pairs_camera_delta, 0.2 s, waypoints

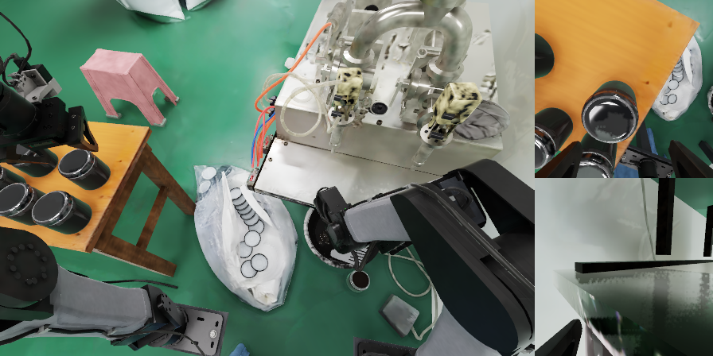R 314 91 571, 90 -16 39, -36 -79 50, 73. L -348 -48 437, 1 36 93, 97 -23 8, 80. Camera 582, -8 -49 -87

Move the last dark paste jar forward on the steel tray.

R: position x=-1 y=-3 z=+4 rotation rx=+0.5 ry=-0.1 rz=-0.2 grip=-27 | L: position x=+48 y=+10 z=-10 rotation rx=+0.1 ry=-1.5 rz=-6.6 grip=+12
